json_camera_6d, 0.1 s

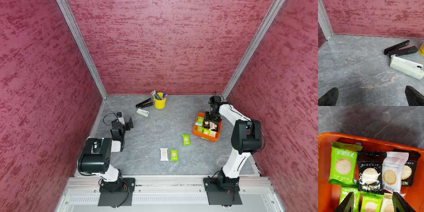R 379 113 968, 6 46 89, 97 17 -16, 52. L -252 96 932, -6 -55 83, 100 -8 2, 92. Camera 893, 1 -64 -77
{"right": {"position": [0.379, 0.113, 0.968], "rotation": [0.225, -0.872, 0.434, 0.972, 0.171, -0.159], "gripper": 0.052}, "left": {"position": [-0.252, 0.096, 0.932], "rotation": [-0.060, -0.828, -0.557, 0.996, -0.083, 0.015], "gripper": 0.092}}

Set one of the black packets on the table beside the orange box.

{"right": {"position": [0.378, 0.111, 0.970], "rotation": [0.213, -0.877, 0.430, 0.976, 0.172, -0.133], "gripper": 0.052}, "left": {"position": [-0.253, 0.096, 0.932], "rotation": [-0.060, -0.828, -0.557, 0.996, -0.083, 0.015], "gripper": 0.092}}
